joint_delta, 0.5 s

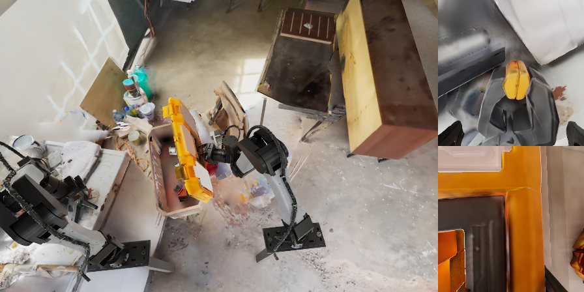R joints 28 137 53 65 -38 69, 385 19 12, 36 90 -25, 7 -29 -95, 52. L joints 41 98 59 -50 2 4, 222 496 41, 4 -2 -100, 61 -79 4, 92. Camera -113 -45 916, 50 -3 -87, -9 -100 -2

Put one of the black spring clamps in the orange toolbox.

R500500500500500500460 L498521480523502504494
